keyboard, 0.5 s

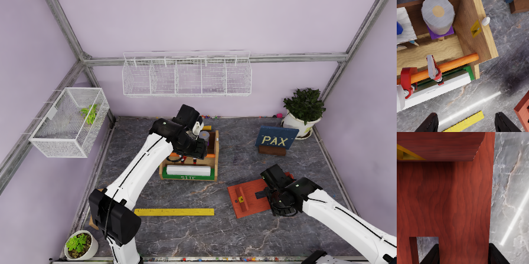R 277 777 288, 8 96 28, 25 25 -94, 45. L -13 641 429, 34 89 29, 90 -23 -37, 55. Camera 872, -1 77 64, 100 2 0

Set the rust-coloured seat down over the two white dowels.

R> a27 r37 w6 i14 q7 j11 x14 L> d27 r16 s14 k8 q8 l24
